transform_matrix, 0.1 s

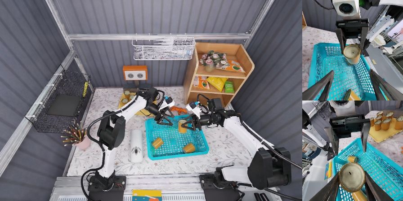R 257 -122 204, 10 89 -44, 81 -33 -49, 52. L 279 -55 207, -43 -84 -33, -86 27 43, 78. Camera -123 60 873, 63 0 -77, -2 -100 -1
right matrix: 0.578 0.809 0.101 0.257 0.305 -0.330 0.894 -0.122 0.757 -0.486 -0.437 0.204; gripper: 0.052
left matrix: 0.268 -0.863 -0.429 0.279 -0.469 0.272 -0.840 -0.055 0.841 0.427 -0.332 0.207; gripper: 0.078

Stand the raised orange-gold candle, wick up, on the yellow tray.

right matrix: 0.547 0.831 0.098 0.256 0.268 -0.285 0.920 -0.121 0.793 -0.477 -0.379 0.218; gripper: 0.011
left matrix: 0.309 -0.831 -0.462 0.273 -0.458 0.296 -0.838 -0.058 0.833 0.471 -0.290 0.209; gripper: 0.079
